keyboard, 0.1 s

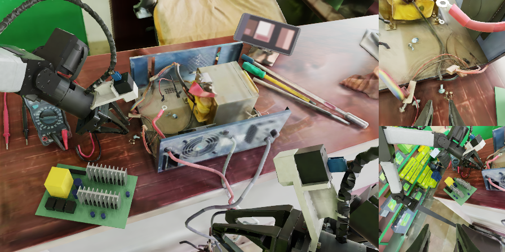R 86 335 112, -82 36 44, 57 53 63, 34. L -82 533 387, 76 65 0, 8 -9 -99, 22. Camera 573, 10 80 60, 99 -12 0

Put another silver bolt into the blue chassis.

L> d5 f5 s1 q1 j1
